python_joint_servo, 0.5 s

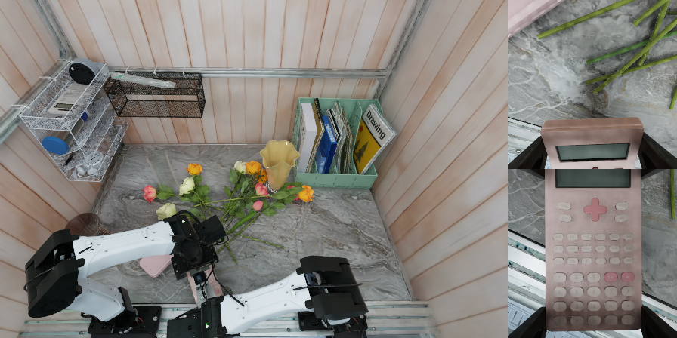R joints 99 103 70 -50 25 71, 18 45 78, 40 18 -90, 43 -90 2, 80. L joints -58 86 56 -60 -1 -83, 133 100 79, 1 0 -100, 43 -90 1, 79. Camera -136 -61 882, 64 -2 -77, -1 -100 1
right.servo_j([1.726, 1.792, 1.215, -0.869, 0.440, 1.247])
right.gripper.move(0.080)
left.servo_j([-1.007, 1.499, 0.978, -1.044, -0.010, -1.444])
left.gripper.move(0.079)

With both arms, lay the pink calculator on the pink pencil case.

right.servo_j([1.494, 1.785, 1.392, -0.890, 0.341, 0.824])
right.gripper.move(0.068)
left.servo_j([-0.688, 1.485, 1.148, -1.235, -0.002, -1.281])
left.gripper.move(0.069)
